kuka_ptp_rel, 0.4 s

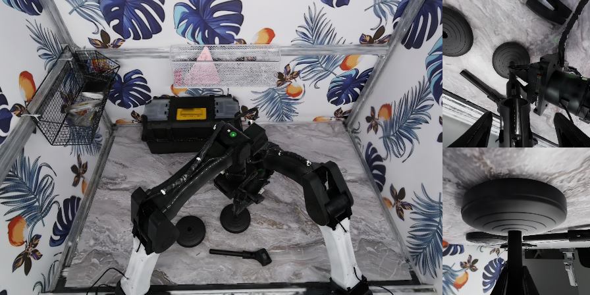R joints 31 128 99 -73 -43 73, 275 -6 72, -48 52 -71, -73 -68 -1, 15. L joints -47 119 128 -91 0 -90, 281 -1 209, 9 -10 -99, 68 -72 13, 67. Camera -118 54 883, 64 -1 -77, -2 -100 0

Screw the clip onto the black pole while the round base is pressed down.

R: PTP_REL {A1 0.05, A2 -0.06, A3 -0.09, A4 0.11, A5 -0.02, A6 0.07}
R: GRIP(0.0)
L: PTP_REL {A1 -0.04, A2 2.07, A3 -0.15, A4 0.04, A5 -0.11, A6 0.07}
L: GRIP(59.7)
